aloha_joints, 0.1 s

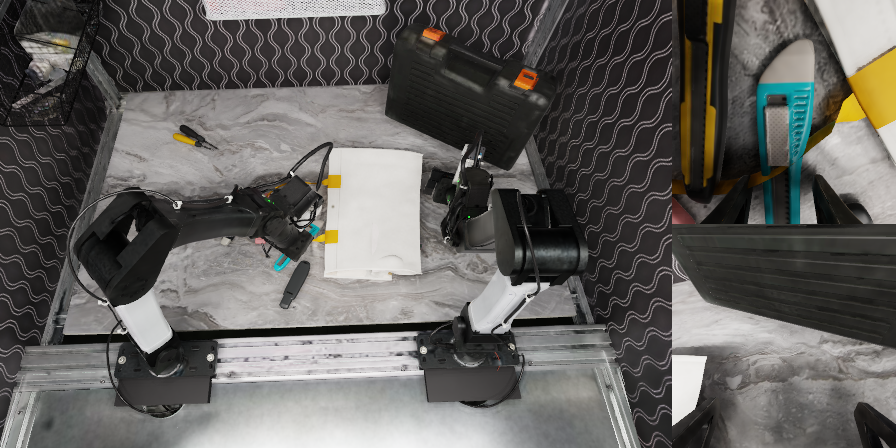R joints -2 96 23 48 5 12, 393 -329 66, 90 -10 -43, -18 -97 -16, 95. L joints -47 103 58 -30 -2 -9, 246 49 17, 19 -16 -97, -61 -79 1, 45. Camera -163 -41 885, 47 -1 -88, -3 -100 -1
[-0.821, 1.791, 1.011, -0.530, -0.038, -0.157, 0.47, -0.040, 1.677, 0.403, 0.834, 0.079, 0.205, 1.00]

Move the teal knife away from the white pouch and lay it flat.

[-0.821, 1.791, 1.009, -0.529, -0.038, -0.157, 0.44, -0.040, 1.677, 0.403, 0.834, 0.079, 0.205, 1.00]
